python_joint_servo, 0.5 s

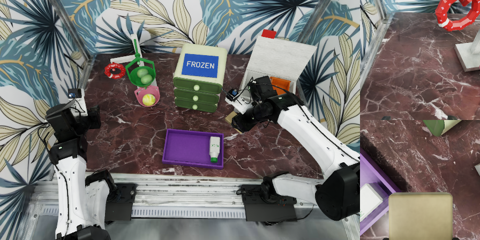R joints 18 69 55 -54 -9 -23, 250 -196 148, 28 27 -92, 67 -74 -1, 48. L joints 22 37 32 -24 14 8, 266 363 210, 87 8 -48, 8 -100 -2, 44. Camera -127 11 844, 48 3 -88, 1 -100 -2
right.servo_j([0.320, 1.213, 0.961, -0.936, -0.161, -0.394])
right.gripper.move(0.048)
left.servo_j([0.381, 0.645, 0.563, -0.410, 0.241, 0.142])
left.gripper.move(0.044)

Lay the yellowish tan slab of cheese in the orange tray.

right.servo_j([-0.037, 1.371, 1.203, -0.987, -0.072, -0.175])
right.gripper.move(0.043)
left.gripper.move(0.045)
